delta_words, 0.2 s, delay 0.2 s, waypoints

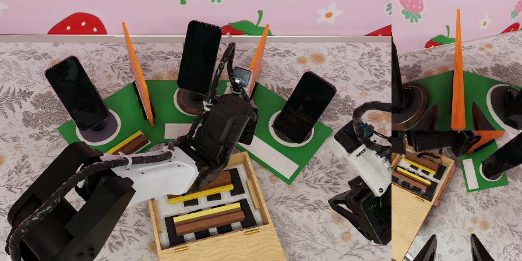R 218 544 227, -36 82 43, 78 1 63, 44. L 88 673 487, 32 38 87, 94 1 -35, 44. Camera 759, 0 85 53, 100 0 0

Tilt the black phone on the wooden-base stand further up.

R right 0 tipaway 0 open 1 L left 11 up 32 near 28 tipaway 2 tipright 1 open 1
